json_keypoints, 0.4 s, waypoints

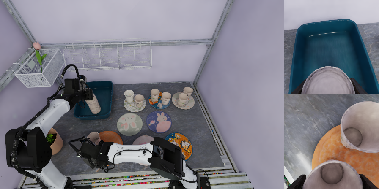R 173 189 78, 36 43 -83, 78 -63 1, 75. L 514 265 195, 76 -5 -64, -7 -100 0, 57. Camera -63 -49 818, 65 -4 -76, -6 -100 0
{"right": {"points": [130.2, 137.5, 177.2, 136.3, 219.0, 77.2, 210.2, 158.8, 78.1]}, "left": {"points": [422.0, 271.7, 271.7, 511.0, 226.8, 194.6, 516.5, 303.7, 194.7]}}

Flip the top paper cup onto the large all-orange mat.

{"right": {"points": [132.9, 133.7, 210.5, 132.5, 219.9, 111.4, 214.5, 151.9, 109.3]}, "left": {"points": [415.8, 269.7, 279.2, 501.8, 227.7, 198.7, 507.3, 297.4, 198.7]}}
